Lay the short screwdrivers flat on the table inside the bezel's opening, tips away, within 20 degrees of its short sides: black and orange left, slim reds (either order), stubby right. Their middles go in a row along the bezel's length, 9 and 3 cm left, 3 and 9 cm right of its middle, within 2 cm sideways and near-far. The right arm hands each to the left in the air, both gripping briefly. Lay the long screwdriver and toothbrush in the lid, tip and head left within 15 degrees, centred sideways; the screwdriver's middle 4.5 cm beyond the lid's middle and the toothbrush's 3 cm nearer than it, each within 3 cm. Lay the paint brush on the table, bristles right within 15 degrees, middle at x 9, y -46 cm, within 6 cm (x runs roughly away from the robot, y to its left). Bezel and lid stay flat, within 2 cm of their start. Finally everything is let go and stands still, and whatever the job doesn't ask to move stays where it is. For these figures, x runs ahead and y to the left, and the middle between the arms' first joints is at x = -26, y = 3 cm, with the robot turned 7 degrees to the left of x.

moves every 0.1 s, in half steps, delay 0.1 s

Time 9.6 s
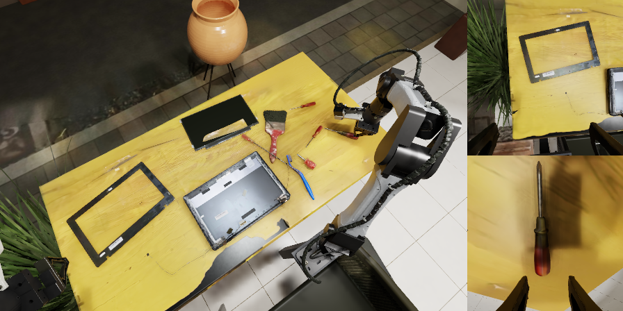C566 R611687362504600507536492593043 L409626246484589542586492551093

R509498505
R509498505
R505498503
R504498502
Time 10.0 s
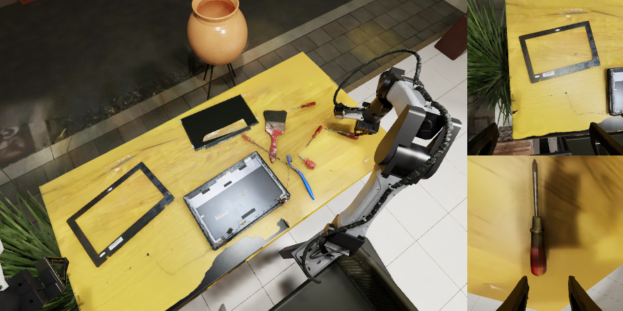C566 R612687362505600508535491593043 L409626246484589542586492551093

hold
hold
hold
R503518495496504503500
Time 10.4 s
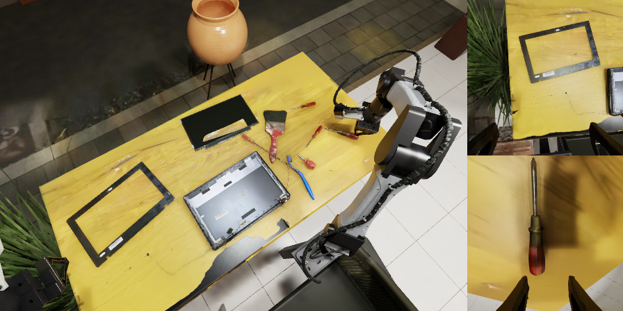C566 R612687363505600508534491594043 L409626246484589542586492551093

R504536488493508505500
R501552485490506506500
R500562482487506507500
R498558483487506507500
R498550487487504507500
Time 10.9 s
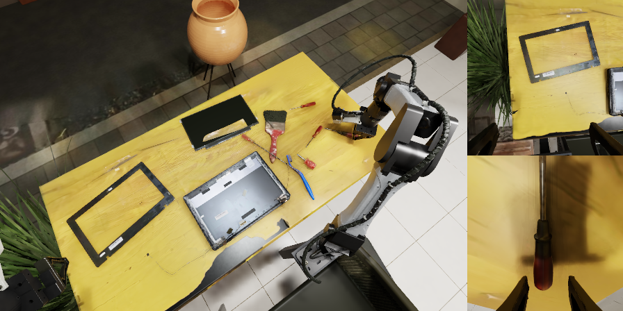C566 R612694360503600502535497594043 L409626246484589542586492551093

R497544489490504506500
R497542489490504506500
R498532492493504505500
R498530492493504505500
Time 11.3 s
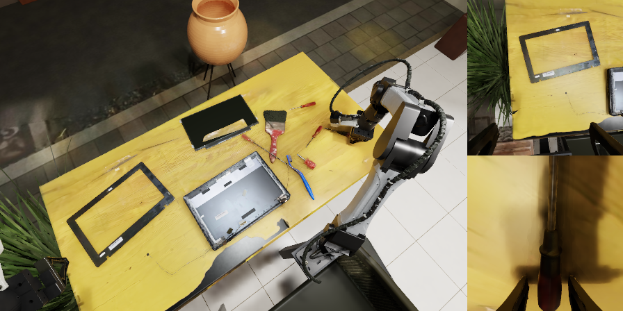C566 R612697360502600500535499594043 L409626246484589542586492551093

R498520495495504504490
R501510498498504504490
R501510498499504502477
R501510498499504502482
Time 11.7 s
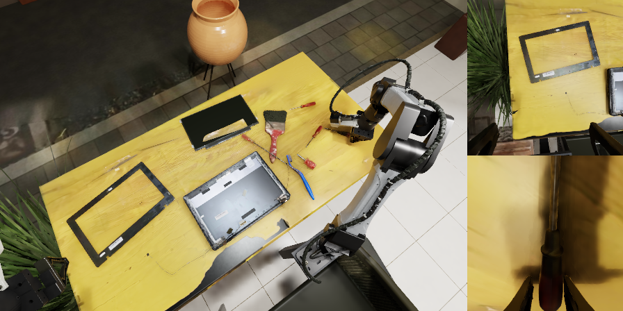C566 R612697360502600500535500594024 L409626246484589542586492551093

R501510498499504502491
R501510498498504504494
R501510498498504504494
R501510498499504502494
R501510498499504502478
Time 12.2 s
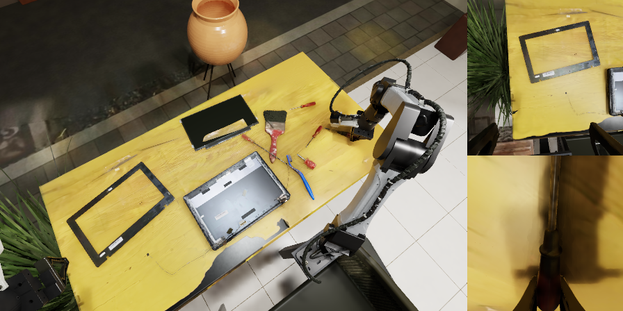C566 R612697360502600500535500594023 L409626246484589542586492551093

R501510498502504501490
R501510498
R501510498
R500510496
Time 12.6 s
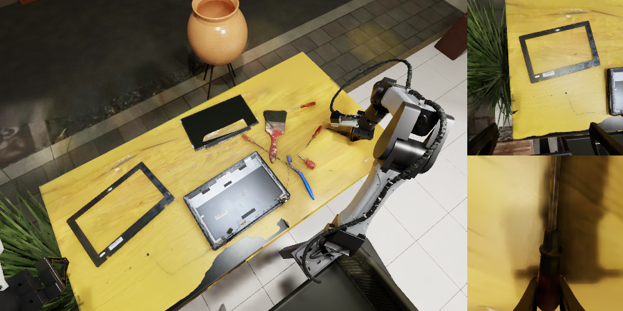C566 R612697360501600500536500593023 L409626246484589542586492551093

R499510497
R499510497
R499510497
R499510497
R500510496
R498490495
R498470495
R478434486497504505490
R458400480497506510490
R412380465492512519490 L506506510502500496500
R376368452492516528490 L513510518503502495500
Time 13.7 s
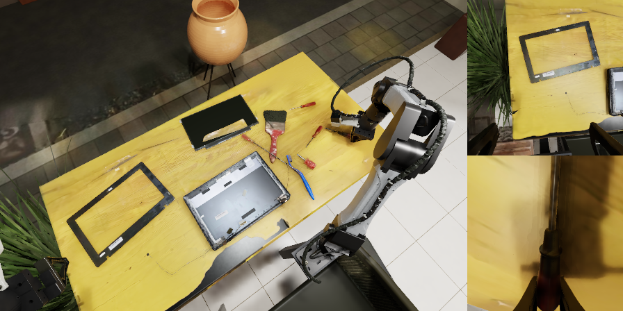C566 R609692356498600496540505592022 L409626246484589542586492551093

R337378441488520536490 L523518533504502488500
R320398430482524543490 L534528547505504482500
R316420416474528550490 L546542563507506470500
R317432410468532551490 L553554575509506462500
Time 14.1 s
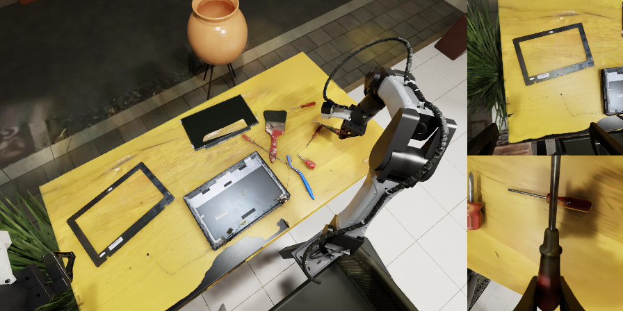C566 R586679350481598490546517587022 L413627251489589545587488547093

R315434413466534552490 L561562589510508451500
R314432415465534554490 L569560596513510446500
R313430417462534555490 L574558600516512440500
R315430418459534555490 L578556600516512436500
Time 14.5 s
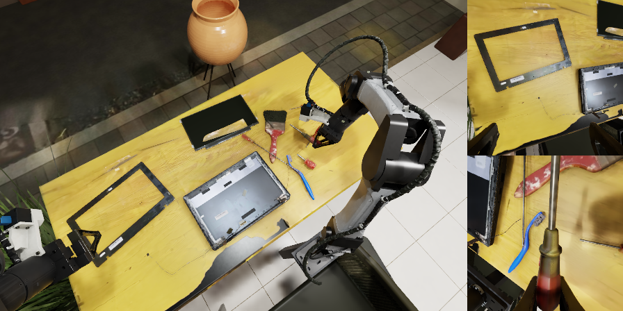C566 R560675338458588477550543575022 L421635263511587549585467541093

R316432421455534555490 L579552598515514433500
R315432422455534555490 L581550599516516431500
R316432425453532554490 L583548596514516431500
R316430432456532554490 L586546593514518431500
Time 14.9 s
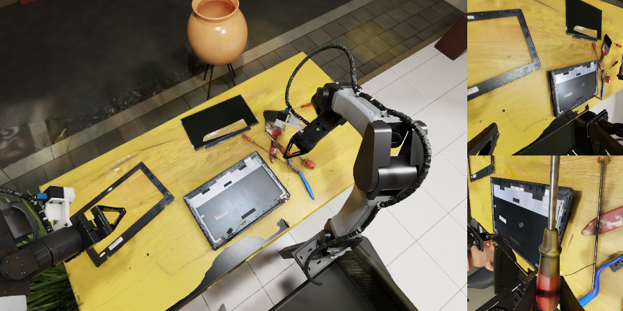C566 R530670323435567464546573551022 L433644279542574552572438531093

R318430438456528554490 L589544592512518430500
R320430443459528553490 L590542591512520430500
R322432447459524551490 L588542585509520432500
R324430452461522552490 L586540582509518437500
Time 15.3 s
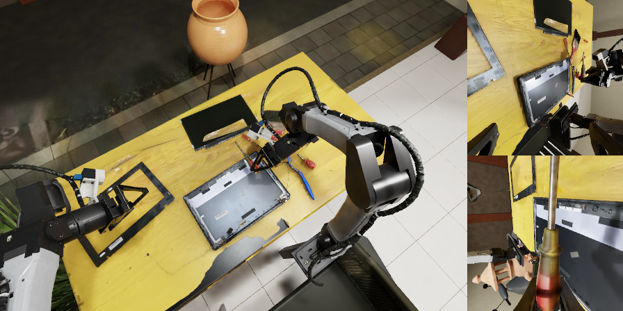C566 R505669310421546459538589526022 L445651293566556551553418522093

R334426462467518550490 L580534572506518442500
R342422469470514548490 L575528567507516447500
R353418474478510545490 L568524556504514454500
R357414467484506543490 L561520551505512460500
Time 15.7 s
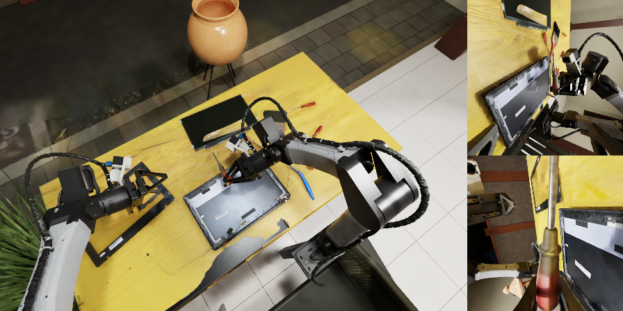C566 R489669306414533460532594509022 L454656303578541548537409517093

R376416466488502539490 L556516539503512465500
R393426471494500533490 L552518530500510470500
R431442486500502525490 L553524524496508478500
R461454504507506522490 L557530521495506484500
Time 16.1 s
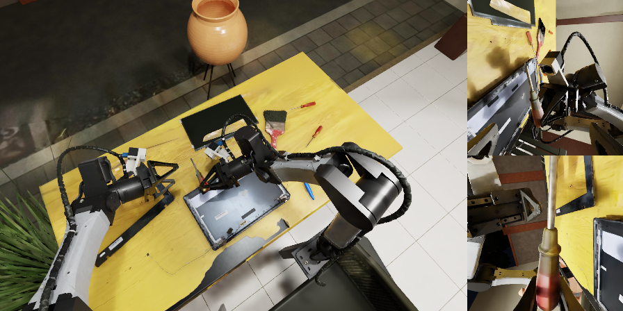C566 R474665299412521457523597500022 L461657309583531546528405513093

R479470509511504517490 L556532518495504488500
R487488507510502515490 L552534516494504490500
R491488504511502513490 L538534513493502492500
R493482501512502511490 L526536511494500494500
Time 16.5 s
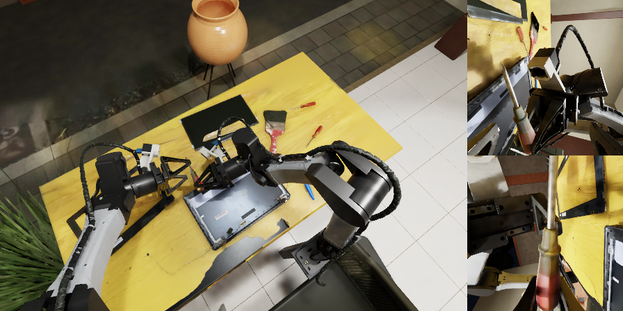C566 R473666300411518458521598499022 L469657312586527544525404511093

R491472500514500512490 L514536507493498496500
R490470502514500512490 L508536502491500495500
R492470502513500514490 L507536499491500495500
R492470502513500514490 L506536497490500497500
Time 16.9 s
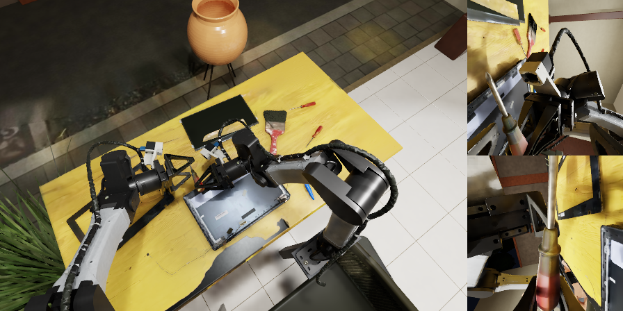C566 R473666301411518459520598499022 L470657314585526545524404511093

R494472503512500511490 L507534495490502497500
R495478502510500507490 L507534495490502497500
R497482501506500506490 L507532495492502498500
R498484499506500506490 L506522494495502497500
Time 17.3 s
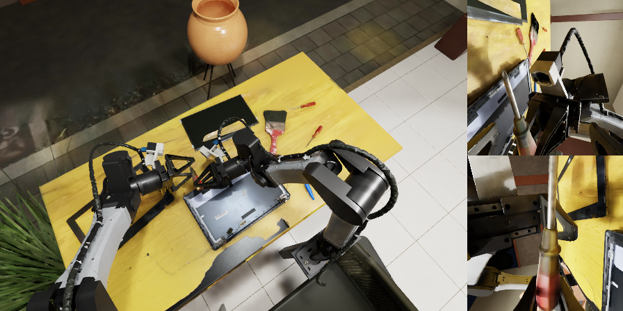C566 R472664301410517460518598502022 L470661314585527544523404514093

R498486499506500506490 L505506496
R498492499 L501496498
L500494500
L501494498
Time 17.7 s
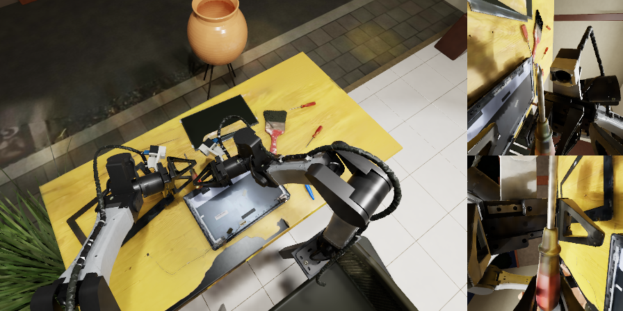C566 R472662302409516461515599504022 L471662313586527544523404515093

R499502497 L501496498
R499502497 L501496498
L501496498
hold
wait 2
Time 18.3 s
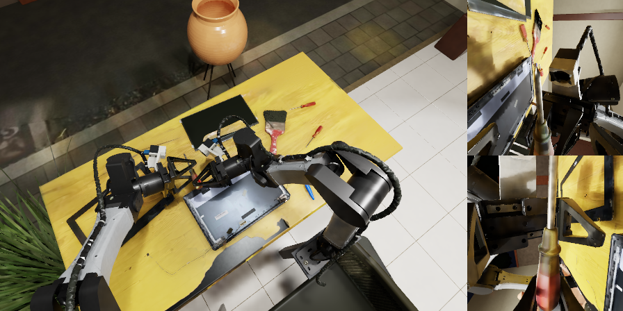C566 R472662301409516461515599505022 L471662313586527544523404514093

L502500496500500500460
L506500494500500500460
L506500494500500500460
L504496497502500501460
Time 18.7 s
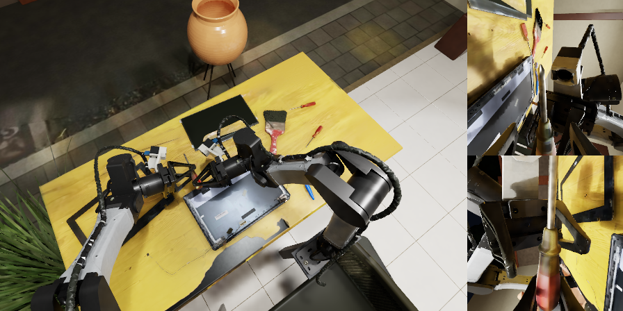C566 R472662301409516461515599505022 L471663312586527543522404515046

L502490501502500501466
L502490501502498501485
L499494502501496503494
L499494502501498503495
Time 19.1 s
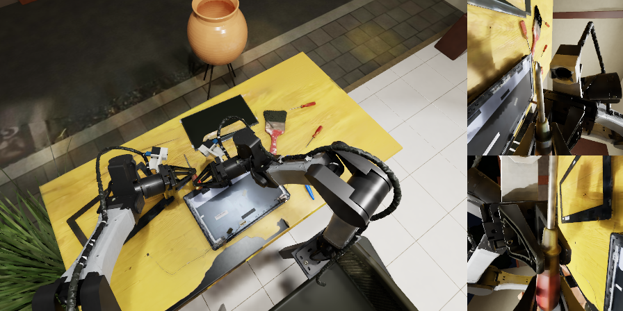C566 R472663301410516461516599504022 L472663312587526543522403514017

L499492502501498503495
L499492502501498503484
L499492502
L499492502
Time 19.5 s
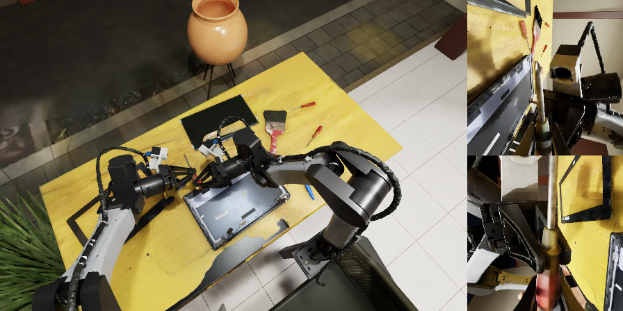C566 R472663301410516461516599504022 L472663312587526543522403514017

L499494502
L499496502
hold
hold
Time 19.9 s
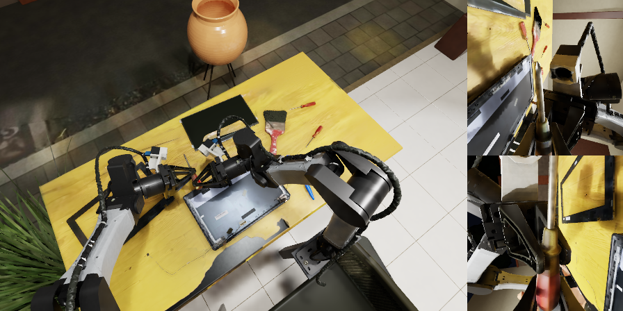C566 R472662301409516461515599505022 L472662312586526543523404514017

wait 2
R500502500498500499516
R500502500498500499516
R500502500498500499514
L500494500
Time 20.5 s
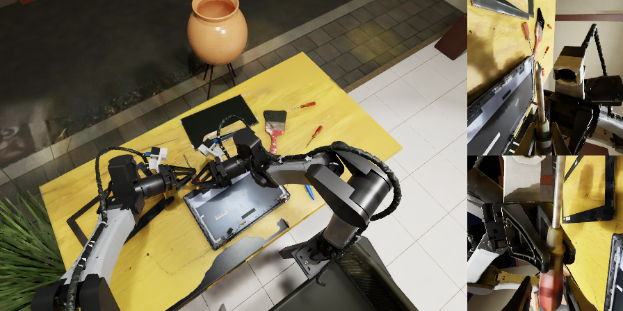C566 R472662301409516460515599505037 L472663312585528544523404517017

L497492501
L497492501
R517500507 L481488492
R535496514 L464484483
R562498537507500495500 L430490465494500511490
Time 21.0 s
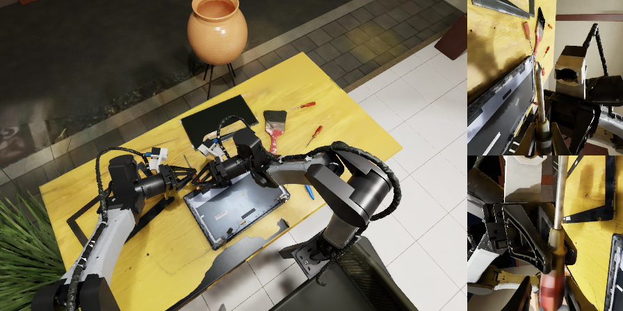C566 R472662302409515461515599505037 L471663312586528543523404516017

R584500556518500491500 L396496452488498523490
R603506575535498485500 L367508434473496542490
R612512584547494480500 L354528416459494555490
R625522580556488471500 L356548399445492566490
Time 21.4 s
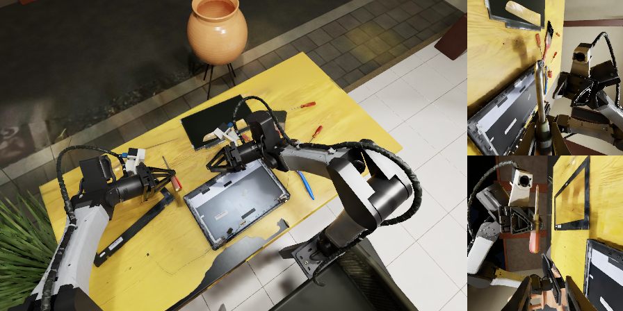C566 R484659318408524470518596521037 L451659308577544547538410522017

R640532578563484463500 L362566389434490569490
R650542584569480455500 L367576384429488574490
R658552586573478448500 L365574388429486574490
R655554575571470443500 L354574391432482577490
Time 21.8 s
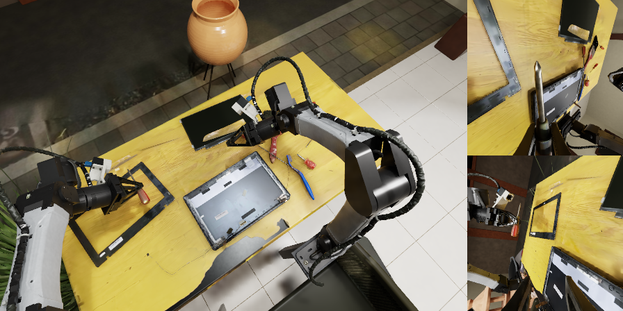C566 R501658338412545483530579554037 L429664297551577538562437546017

R645552563568466441500 L343572394436480579490
R629550552559460441500 L340578397442480576490
R619548554555460439500 L339580399446480573490
R618546563551460439500 L359592412457484556490
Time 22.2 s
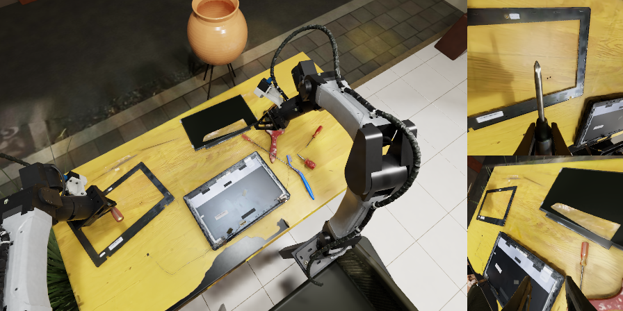C566 R521661354429571497537541583037 L407672286515597521572475564017

R622544569549460438500 L379604420464488542490
R625544575545458436500 L419610444471494525490
R624546577542458434500 L450612462476498512490
R626546578536456431500 L476602476478502504490
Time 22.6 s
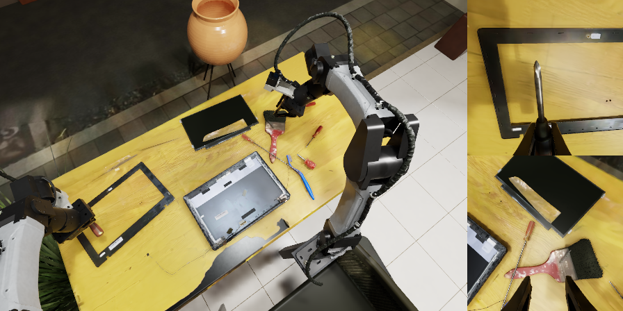C566 R538664370451586513528502596037 L393682278497599511571494571017

R627548581534456427500 L490590477479502498490
R633550586528454426500 L496566478483502498490
R636552590526456425500 L497550476485500499490
R633558591520458429500 L500542475485500499490
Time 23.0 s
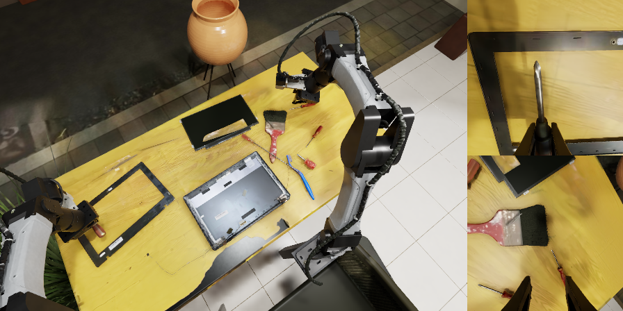C566 R556667387478594527504474596037 L392688279497600509571495570017

R630562584513462432500 L502542471483500498490
R608574569508466443500 L502542470484500496490
R589584549504472450500 L502542470484500496490
R556590518494480465500 L503538472484500496490
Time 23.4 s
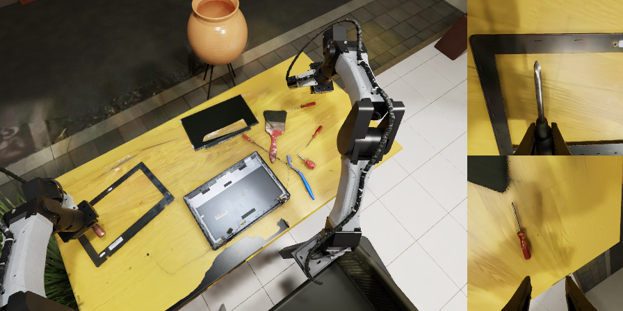C566 R573675400499594535480465592037 L392690278497600507571497570017

R532594499486486475500 L501526480488500498490
R515590485481492485500 L500512487494500499490
R509584478478496491500 L500500491
R509566475480498494500 L500496496
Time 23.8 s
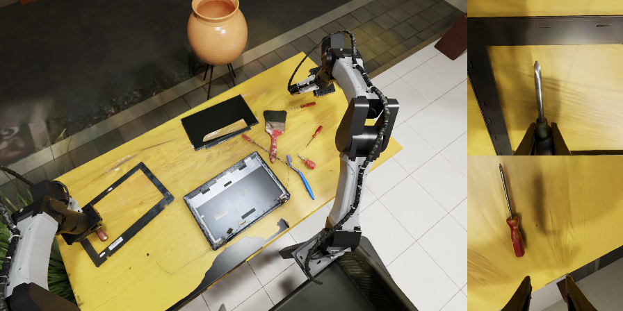C566 R577683403506594535472468590037 L392694276498600502571500570017

R507550474484500496500 L499494497
R506542476486500497500 L500494500
R504538475484500496500 L499494502
R504534475486500497500 L501494503
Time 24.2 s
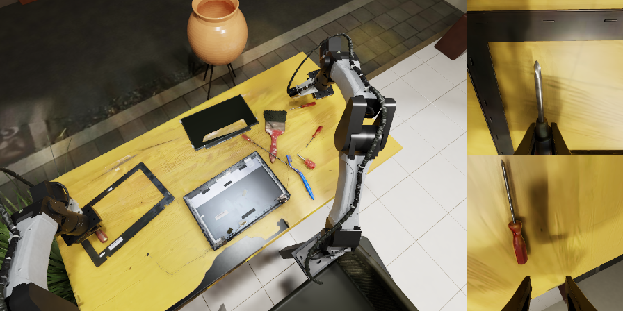C566 R577685403506594534471469591037 L392694275498600502571500570017

R504534475486500497500 L501494503
R503534477486500497500 L498494504
R502530479488500498500 L498494504
R501522485489500499500 L498494504
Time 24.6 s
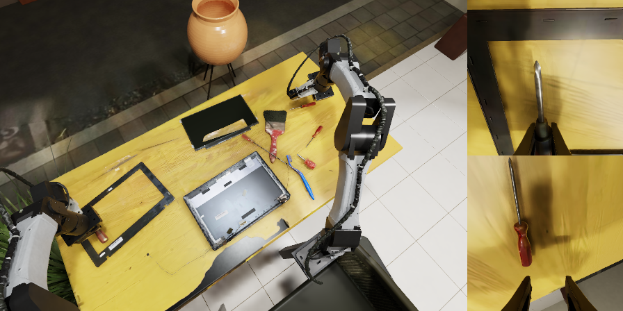C566 R577689400507595530471474592037 L392694275499600502571500570017

R501510489 L498494504
L498494504
R499492502 L498496504
R500492504 L500494504
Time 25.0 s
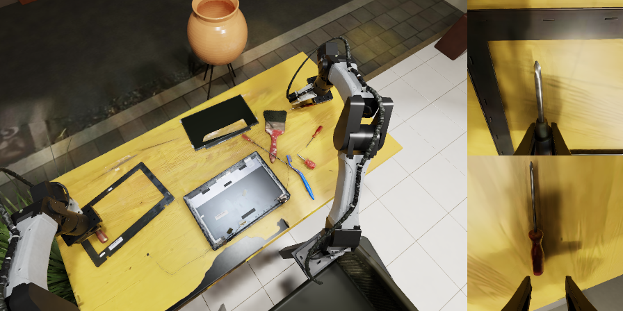C566 R577690399507596527471477593037 L392694275499600502571500570017

R499492506 L498496504
R499492506 L498496504
R499492506 L498496504
R502492505 L498496504
R500494504 L498496504
R499496502 L499496502
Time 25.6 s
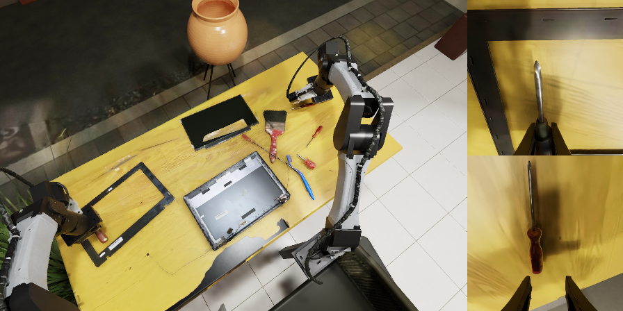C566 R577690399507596527471476593037 L392694275499600502571500570017

L499496502
L501496503
L501496503
L501496503
L501496503
hold
R504508500502504501500 L501510498498500499490
R511518497501506503500 L503526495495500497490
R509528496499506502500 L505534491492500494490
R506534492495506502500 L506544489490500493490
R505540491492504502500 L506544489490500493490
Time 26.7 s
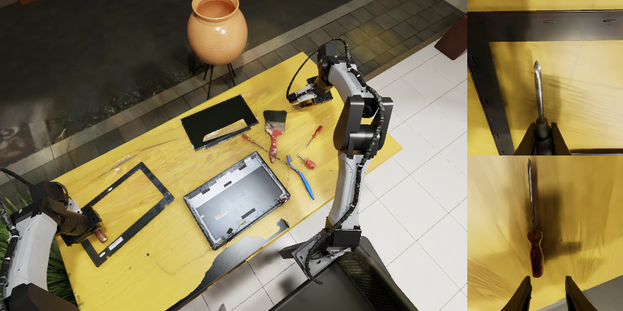C566 R578691399508596528471476593037 L392694275498600502571500570017

R504552488490504502500 L507544488489500494490
R505562487487504502500 L507542488489500494518
R506562485487504502500 L507540488489500494518
R505550487490504502489 L505530491494500494515
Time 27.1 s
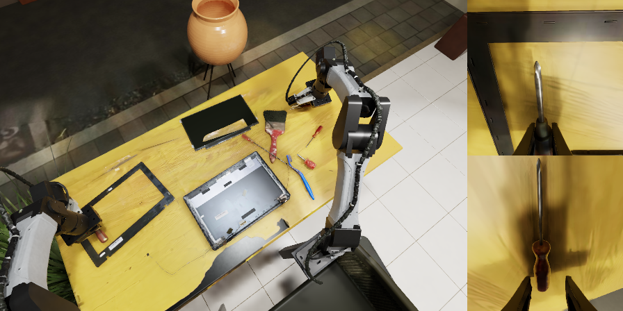C566 R578696398507597524471479593037 L392694275498600502571500570033

R504544488492504502489 L503518495495500497500
R504544488492504502488 L503516495
R504542488492504502493 L503514495
R502532492495504502494 L503516495
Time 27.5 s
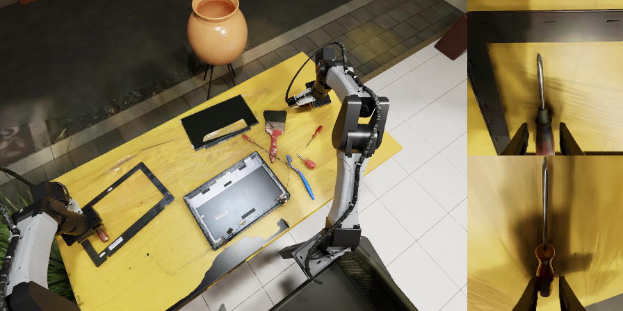C566 R578696398508597524471480594021 L392695275499600501571500570033

R503520495496504503500 L503516495
R503522495496504503490 L503516495
R503522495496504503491 L503514495
R503522495496504503494 L503514495
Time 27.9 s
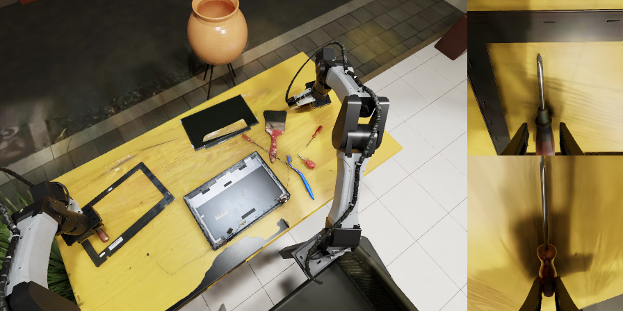C566 R578696398508597523471480594015 L392695275499600501571500570033

R503522495496504503495 L503512495
R503522495496504503495 L502506496
R501502489499504502490
R499484484502504501490
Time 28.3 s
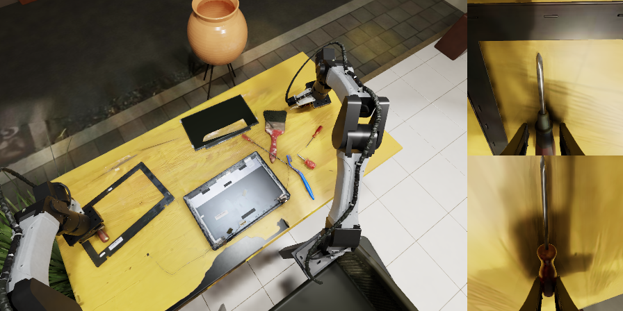C566 R578696398508597524472479594015 L392696275500600500571500570033

R485448472499506506490 L501490498
R473412461495510513490 L501478498
R437388435490518528490 L500456500
R405364418488524539490 L500438500
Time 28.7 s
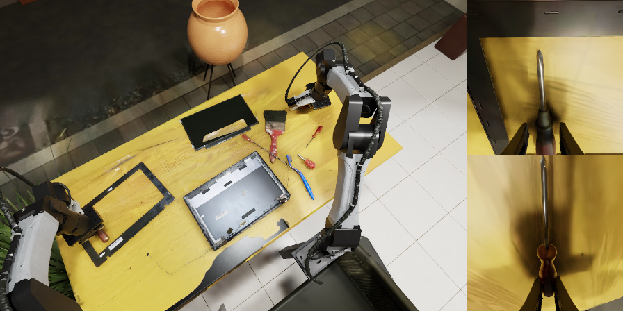C566 R577694393505598519478483596015 L392695275500600499571501570033

R378364401484532548490 L509414505505504491500
R356384383475536555490 L520396506509508482500
R348416368461540561490 L543384514513512471500
R349434361453544563490 L564384516514516460500
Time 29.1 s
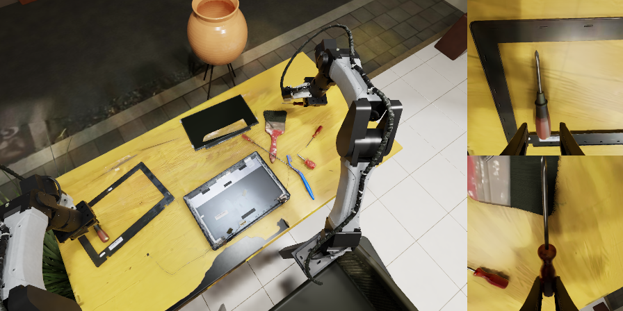C566 R559678381485598512498488599015 L392683278505600502573495569033

R355438364446548564490 L590398523517520450509
R355432367444548563490 L608416528518522444509
R354428370442548562490 L622446531523524440513
R355426371439546560490 L631462535528526438508
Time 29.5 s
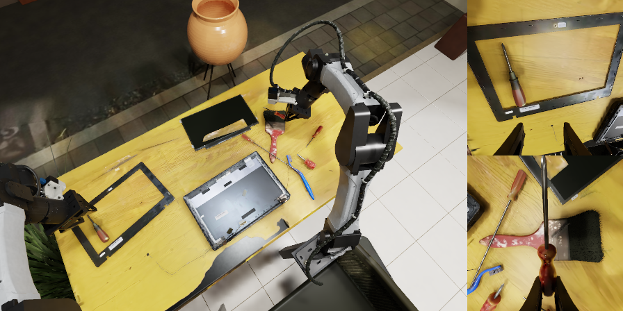C566 R540675362460591492521517596015 L402668283525596513575473561045

R354428373433544558490 L633466543533528438512
R355428376430542556490 L631464551534526439509
R355428376426538554490 L628464554535524437513
R355426380425534551490 L627468556535524437508
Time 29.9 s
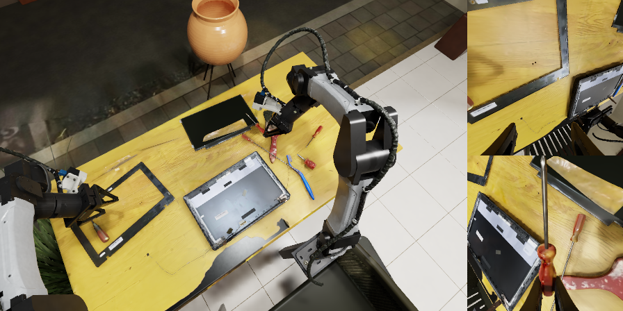C566 R520672343438573474532555577015 L419664289551583522570445545060

R355424385426530549490 L626470557532522435512
R355424385425528548490 L626466557527518435509
R358426388428522546490 L626464557531516437513
R361424395432518543490 L622460556534512441508
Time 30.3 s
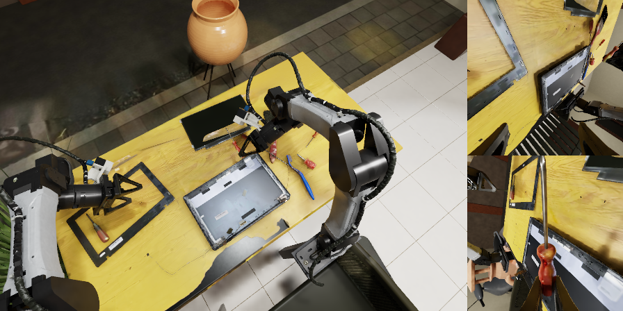C566 R500669323423549459530584544015 L436663298574563524555423532076

R371422411441514539490 L613462551535510446512
R381422421449510536490 L605470549535506451509
R397420443463506535490 L591474546533504459511
R406422450472504532490 L581472543530502464506
